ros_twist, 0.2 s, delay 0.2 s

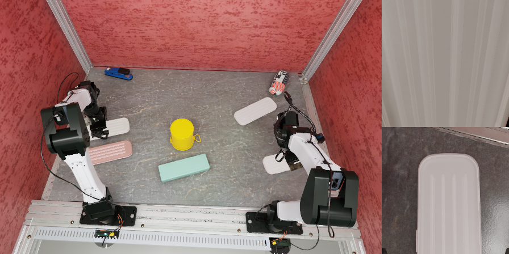R 250 -398 75, 15 -50 -85, -96 -27 -1, 94. L 363 406 13, 0 -1 -100, 95 30 0, 94. Camera -139 2 916, 51 1 -86, 4 -100 1

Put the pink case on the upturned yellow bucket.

right_twist: {linear: {x: 0.000, y: 0.000, z: 0.000}, angular: {x: 0.00, y: 0.00, z: 0.00}}
right_gripper: {position: 0.095}
left_twist: {linear: {x: -0.012, y: -0.002, z: 0.100}, angular: {x: 0.03, y: 0.04, z: 0.00}}
left_gripper: {position: 0.095}
